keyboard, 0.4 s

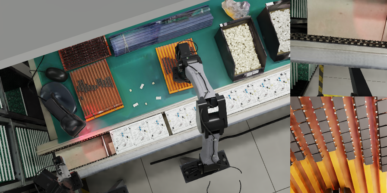R 171 1310 332, 2 100 1, 100 -2 4, 15. L -304 1233 -114, -7 99 15, 91 0 42, 30. Camera 1337, 0 98 19, 100 0 0

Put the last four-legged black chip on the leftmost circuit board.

R> d2 w2 l1 x15
